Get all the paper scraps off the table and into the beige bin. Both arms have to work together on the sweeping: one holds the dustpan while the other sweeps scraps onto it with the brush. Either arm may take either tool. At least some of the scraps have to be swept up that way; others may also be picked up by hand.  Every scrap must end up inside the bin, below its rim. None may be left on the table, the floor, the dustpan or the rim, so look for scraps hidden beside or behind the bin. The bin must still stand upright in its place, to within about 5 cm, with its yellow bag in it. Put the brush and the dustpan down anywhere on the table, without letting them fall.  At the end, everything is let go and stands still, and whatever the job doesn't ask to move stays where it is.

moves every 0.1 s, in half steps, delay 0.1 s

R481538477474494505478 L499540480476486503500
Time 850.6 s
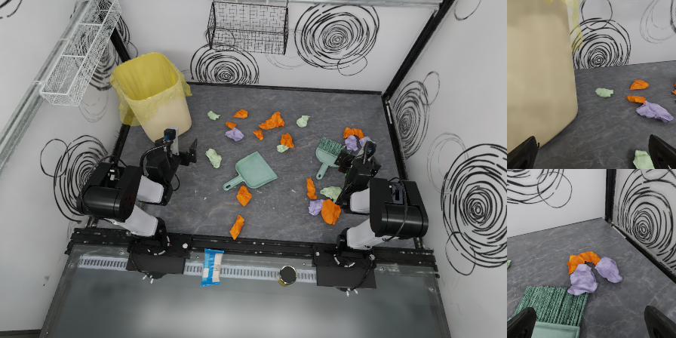C561 R592710386535528589592506462093 L433704394517517597598503482093

R462574456450486509478 L498580458452474507500
R431568440441474511488 L531574434444472507500
R406558433437464515500 L554558417444470507500
R394544425433460516500 L569544410444472507500
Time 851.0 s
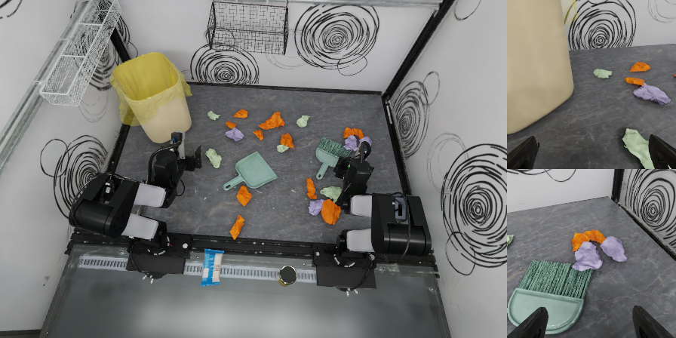C561 R584716379525546585596502471072 L441711386512536592599502486093

R394538421429460514500 L569534410446468509500
R384530418424456510500 L563538407443464511500
R375524414422452504500 L561542399439464513500
R382516424430454502500 L571542394435464511500
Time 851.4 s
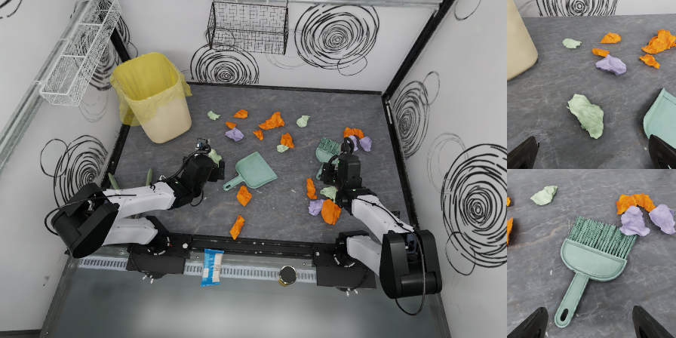C561 R565717372502570571600501496072 L463712373510558581599499489093

R396510435440460497500 L582540390432464510500
R435514449454476496500 L593534393436466505500
R464512462468486496500 L595530401440468503500
R493506476482498497500 L558524427454474504500
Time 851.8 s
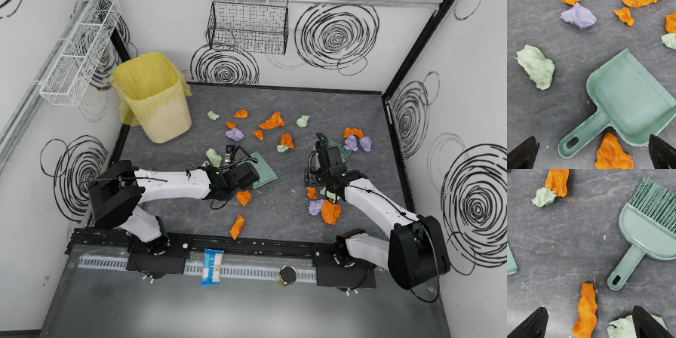C561 R551718365491585552599501515072 L486714360504579561600495499093

R505500490492502496500 L527518450466478508500
R504494496 L490514466479484511500
R502492500 L481510477485490511500
R502492502 L477510481489496511500
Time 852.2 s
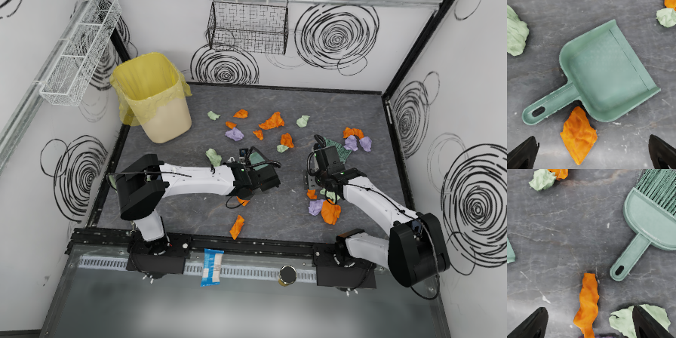C561 R551719364492587549599500515072 L492716356501585553600494508093

R502490502 L481508485493498510500
R502490502 L485506487495500510500
R502490502 L485504489495500510500
R502492504 L487504489494500508500
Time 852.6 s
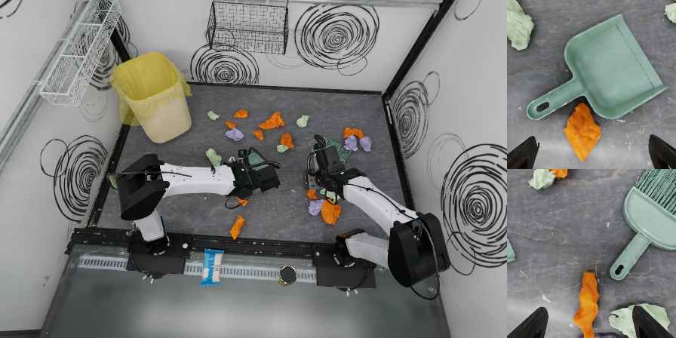C561 R551719363492587549599500515072 L490716355499586551599496509093

R502494502 L492502492496500506500
L496502494
hold
hold
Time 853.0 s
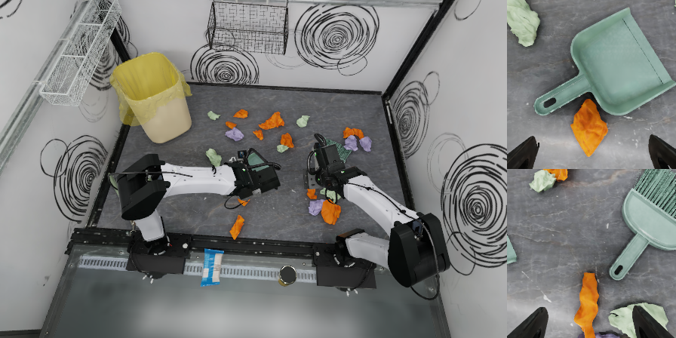C561 R551718364493587549599500515072 L489717353496587549600500509093

hold
hold
hold
R492512504500486500500 L506518498502486494500
R484524509502472502500 L510538495503472488500
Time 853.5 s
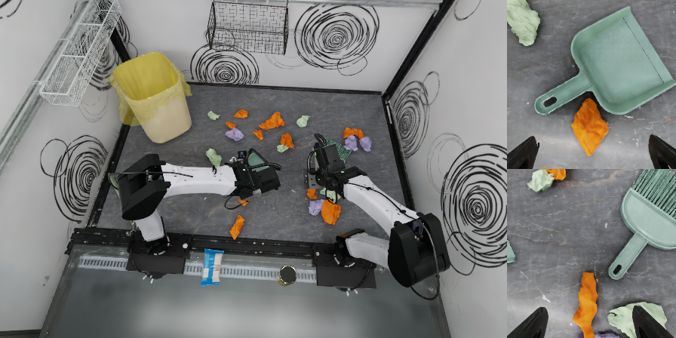C561 R552718364493587549599500514072 L489717353495587549600500510093

R486560501494466500500 L509568489504468492500
R491592488488464501500 L505588486504470496500
R497600476486472499500 L493582490504478500500
R495582478490480501500 L484568497504486502500
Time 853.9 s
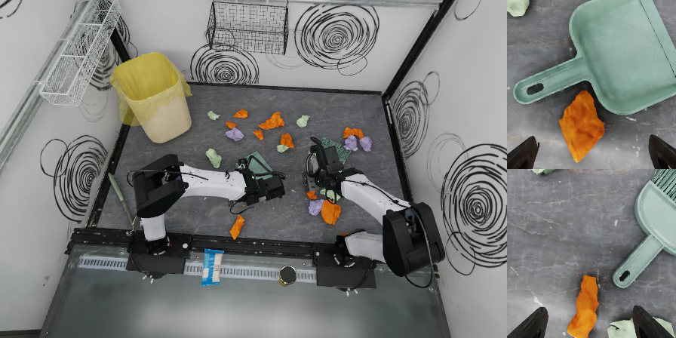C561 R552726363490589544597499525072 L491727350491588547598498522093

R489548491500486502500 L484540505504492500500
R490530499502492504500 L490524509506496500500
R492526494502492504500 L488520509
R493530490498494502500 L482524507
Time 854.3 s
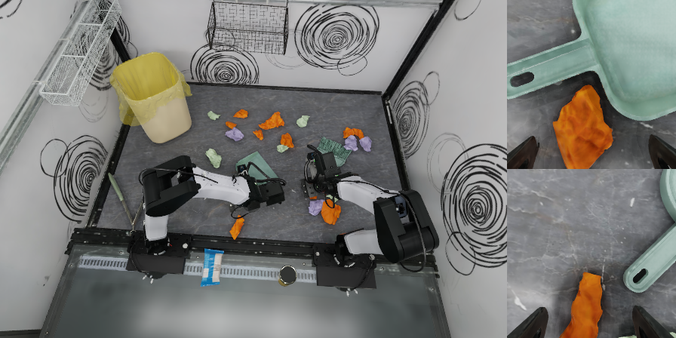C561 R551733363489590542596498529072 L491733350491588547597497526093

R495530486496494502500 L478524505502498506500
R497528486496494502500 L480520507502498506500
R499524484496496502500 L480516507502498506500
R497526482496494502500 L480516505502498506500
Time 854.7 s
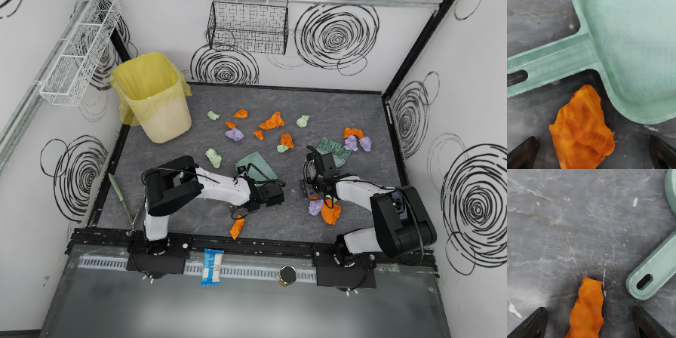C561 R551735363489590542596498529072 L491735350490588547597497526093

R497524480496494500500 L482516505502498506500
R497522480496494500500 L482516505502498506500
R499520480494494500500 L482516503502498506500
R499520480494496502500 L482516503
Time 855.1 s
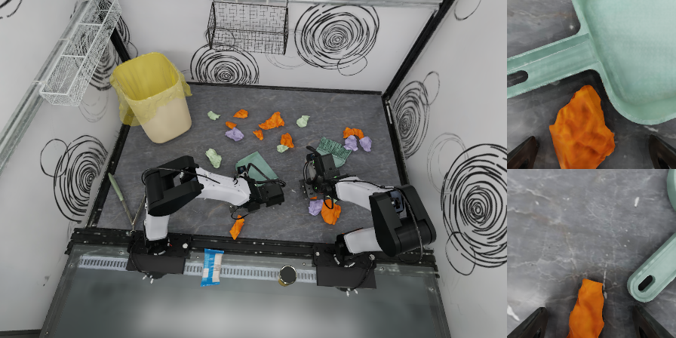C561 R551736363489590542596498529072 L491735350490588547597497526093

R499520480494494502500 L482516503
R499520480494494500500 L482516503
R499518480494496500500 L484516499
R501518478492496498500 L486516497
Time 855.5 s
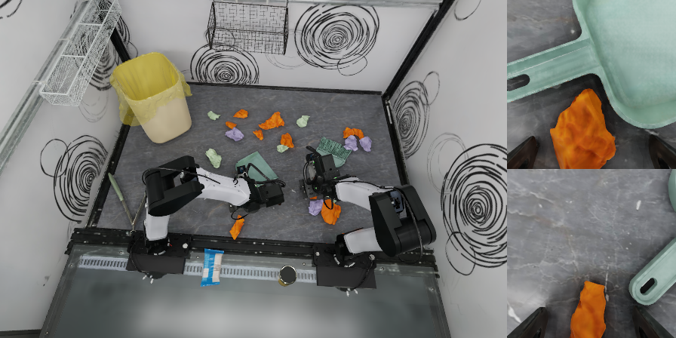C561 R551736364487589544595499530072 L491735351489587549597497526093

R505518478490498499500 L486516497
R505518478490498499500 L486516497
R505518478490498497500 L488516495
R505518476490498497500 L488516495
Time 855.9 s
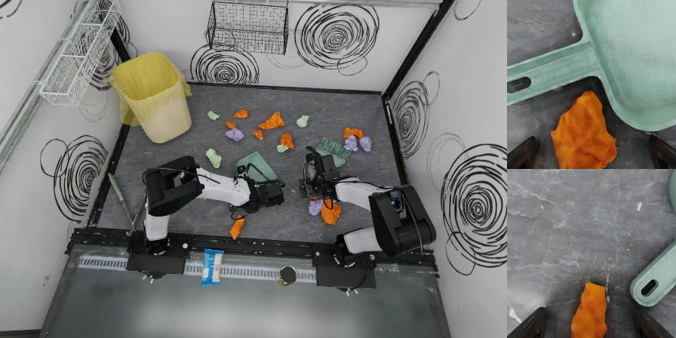C561 R551736364487589544595499530072 L490735351489586550597497526093

R505518478490498497500 L488516495
R507510478490498497460 L488510495496500502460
R507504478490498497460 L488504495496500502460
R509502478490500497460 L496502494496500500460
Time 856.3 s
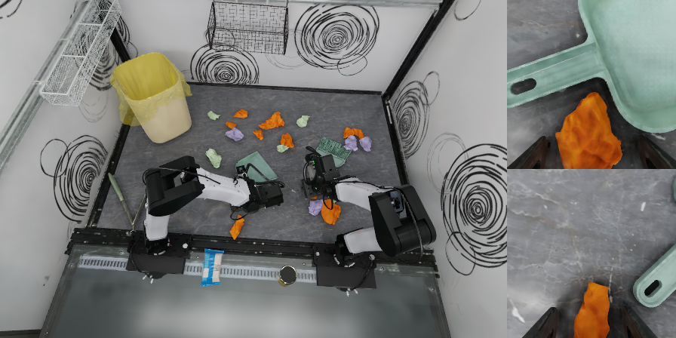C561 R550736363485589544595500531043 L489735351487586550597500526065

R509504480492500496467 L504500494494500496460
R507504484492500496473 L502502494494500498460
R507504486494500496473 L498502492494500498460
R507504486494500496473 L489494489492500504460
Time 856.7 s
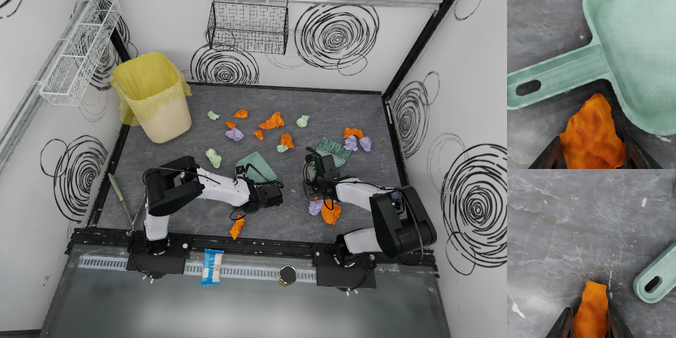C561 R550736363486589543595500532028 L488735351487585550597500526052

R507504484492500496490 L479486485490500509490
R511510471486500495490 L475448487491500511490
R516516459480500493490 L475412489493502512490
R516486463482504493490 L467358518500500508490
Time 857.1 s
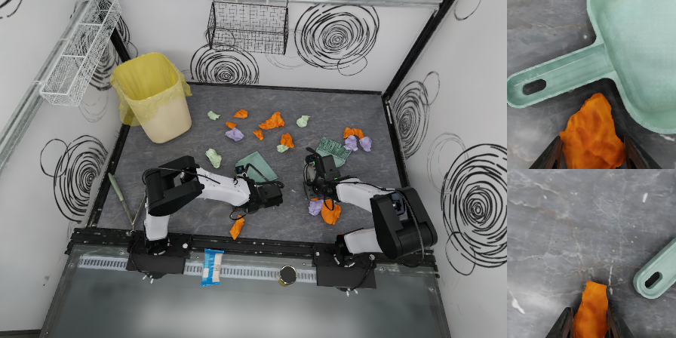C561 R551736361486590541595500532028 L486734350482586548597506526051

R516456467484506493490 L467314550512498501490
R492412498496512496490 L438304579520494501490
R464370544516518503490 L411314591526492509490
R407388563520518505490 L389330594527492519490
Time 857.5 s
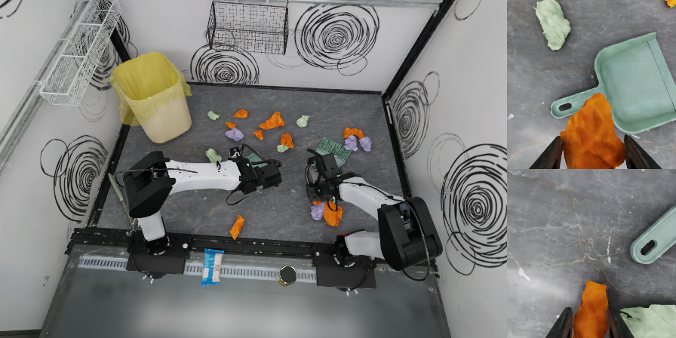C561 R550728358490593535595499530028 L481709360483584552595500532051

R369428555514516503490 L387334594527492521490
R340472544504518502490 L393328598529492519490
R332486547504522500490 L393324598531494518490
R321476561512524505490 L395322596531494518490
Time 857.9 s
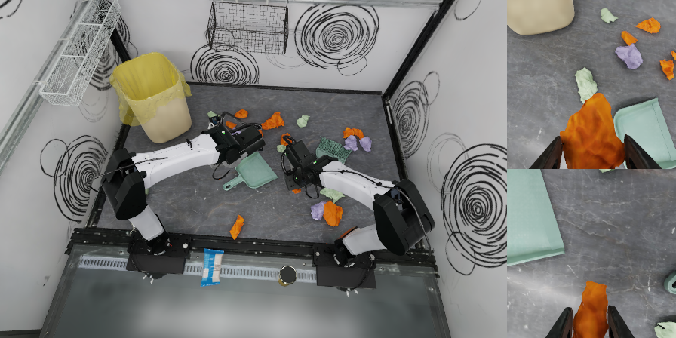C561 R526723362492594534595497531028 L466688377473576559591502540051

R310464572519522511490 L395322596531494518490
R333478569519520515490 L393326598531494516490
R363494559517518515490 L389334598529494517490
R422514540513516509490 L383354602525494517490
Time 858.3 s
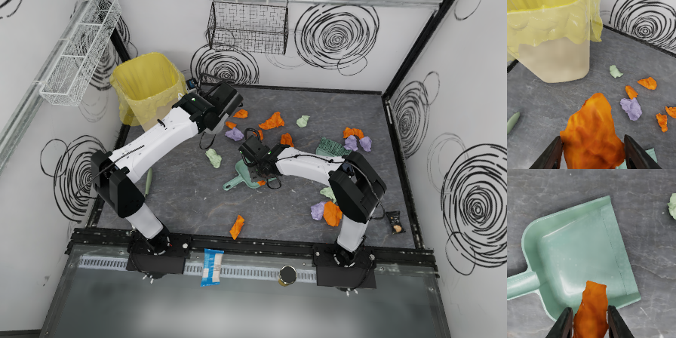C561 R501722369491592537596498528028 L452668392466568565589500547050

R456522532510512507490 L384372608523496515490
R477516527510510507490 L382396614519496513462
R481512527513508509490 L382410618519498509488
R483506525513506509490 L390436616516500501500
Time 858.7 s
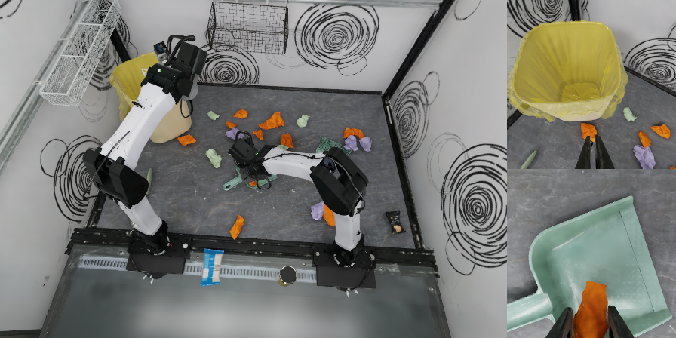C561 R496728370493593536597498525028 L431653409456560566584501555001

R500500500500500500490 L500500500500500500500
R500500500 L500500500500500500500
R498496502 L521490485
R492494506 L488456501512498497500
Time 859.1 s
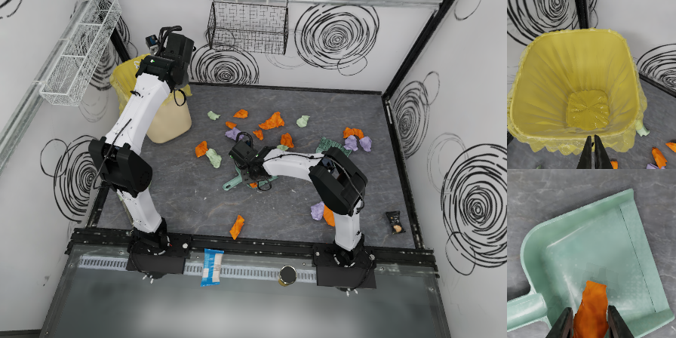C561 R497730370494593535597497525028 L425657416453563562583506556000

R488490509504500506490 L478450501514496497500
R489486511504500506490 L494452500514500497500
R489486511504500506490 L500458498512500499500
R487486511504500506490 L500460498510500499500
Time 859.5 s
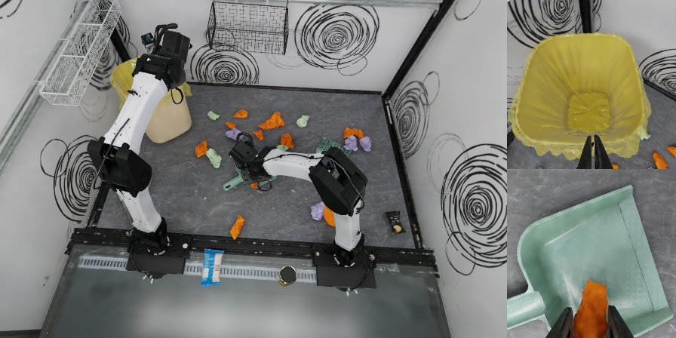C561 R498730369495594535597496525028 L422656416452562562581505558000

R485486511506500506490 L500460498510500499500
R485486511506500508490 L500460498512502499500
R485486513506500508490 L500462498512502499500
R485486513506500508490 L500464498512500499500
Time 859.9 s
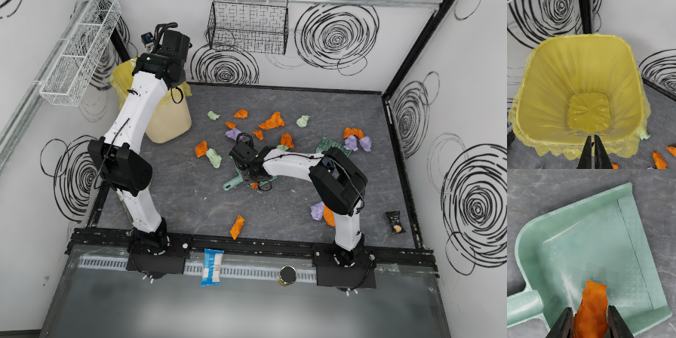C561 R498730369495594534597496525028 L422655417452562562581505558000

R485486513506500508490 L500464498512500499500
R487486513506500508490 L500468498510500499500
R489488511504500506490 L498474496508500500500
R492488508 L498480496
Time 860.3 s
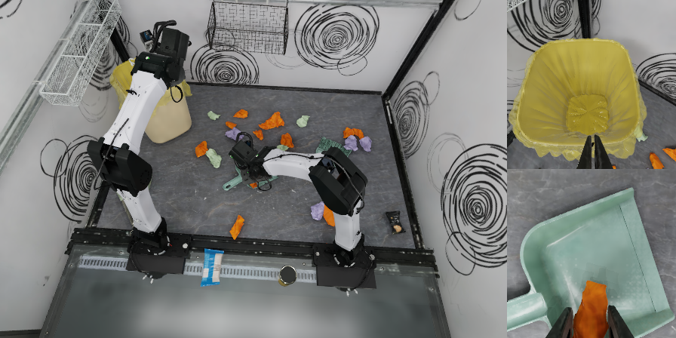C561 R497729370493593536597497525028 L422652417452561564581503558000

R494490504 L498486496
R494490504 L500494498
R494490504
R494492502
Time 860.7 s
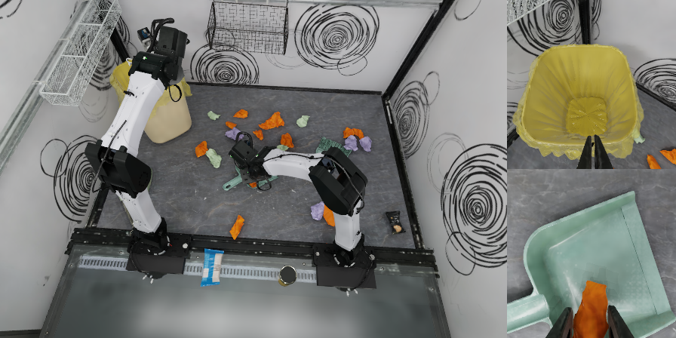C561 R497729370493593536597498525028 L422650416452559565581501558000

R496492502 L500504502
R498496500 L500504502
L500504500
hold
L500504500
L500504500
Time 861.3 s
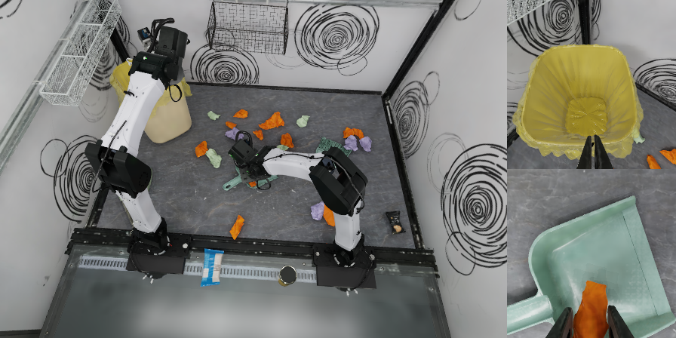C561 R496729370492593537597498525028 L422650416452559565581501558000

hold
L500504500
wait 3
R512492491496502496490 L518514499504502496540
R523486483492502492490 L534526496508502492540
R512446491496502498490 L575568480505510488540
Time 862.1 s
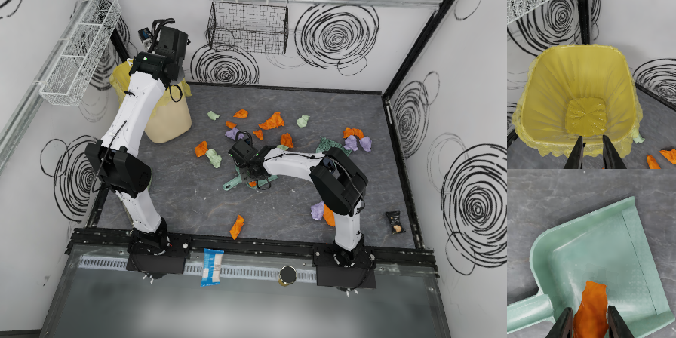C561 R496727370493593536597498525028 L424652416453559566582501557039

R498410502500502504490 L604598464503516484540
R481418515504502508490 L612628460497522480540
R475444521507504510490 L606640466495526476527
R491522511500506500490 L583652480489530475511
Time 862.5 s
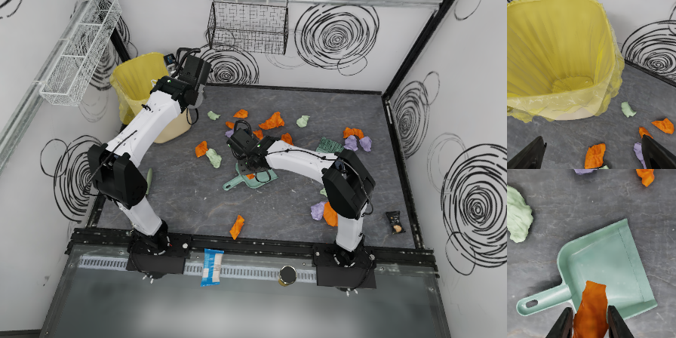C561 R493714372487591539597502525028 L438669409462564567587501549085

R504580500494506492490 L569662486485534477500
R508598496491504490490 L542664498483532477500
R512606493491504488490 L522666507483530479500
R512592493493502490490 L513662513485526481500
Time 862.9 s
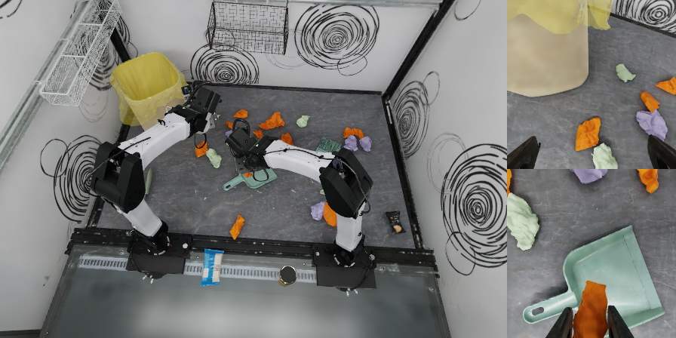C561 R492717373487591539597503524028 L445696404475574563593500537092

R510576493496502492490 L507666518485522485500
R510562495496502494490 L512660507485518491500
R512556495496502492490 L514648499488516493500
R512550493494502492490 L514610497492510494500
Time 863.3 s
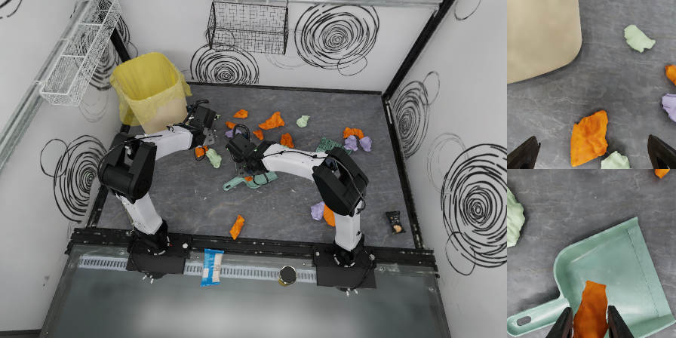C561 R492723373488591539597502524027 L444721404482580557595500530092

R512548491494502492490 L510582497496506494500
R514548491494502492490 L508554500498504494500
R514546491494502492490 L504542496498504496500
R514548491493502490490 L502538492494502496500
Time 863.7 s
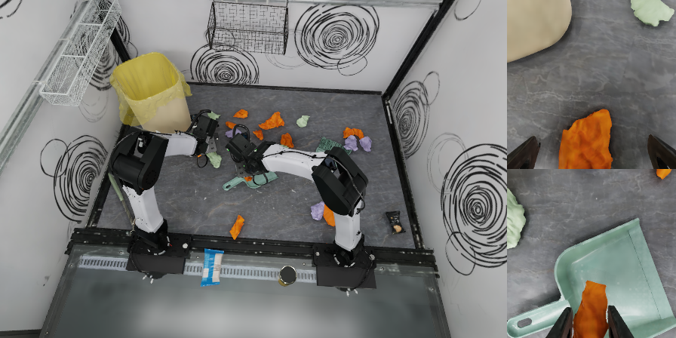C561 R492723373488591539597503524027 L444731404484581557596499528092

R514542491494502492490 L501538488492502498500
R508524496496502494490 L499538486490502499500
R504506498 L499536486490502499500
L497532486492502498500
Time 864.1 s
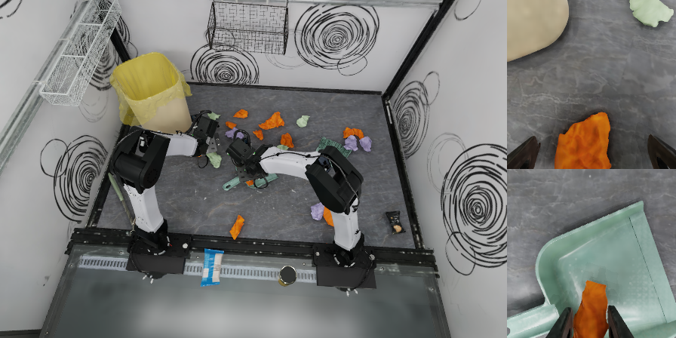C561 R494729372492593536597500524027 L445732405484580558596499528092

R500496502 L497532486492502498500
R500496502 L497532484490502499500
R500496502 L497532484490502499500
R498496502 L499528484490502499500
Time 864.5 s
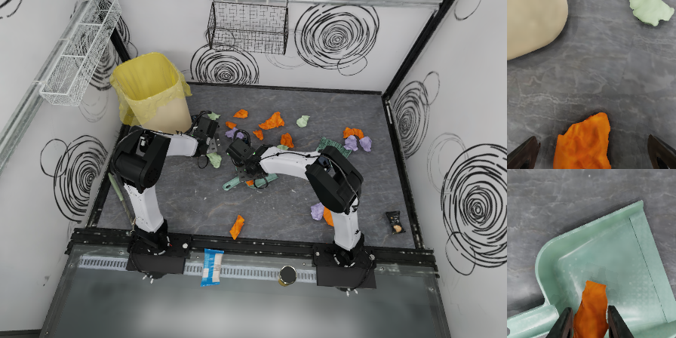C561 R494729372492593536597500523027 L445733404485581557596499527092

R500496502 L499520488494502498500
R500496502 L500508496
R500496502 L500506496
R498496502 L500506494
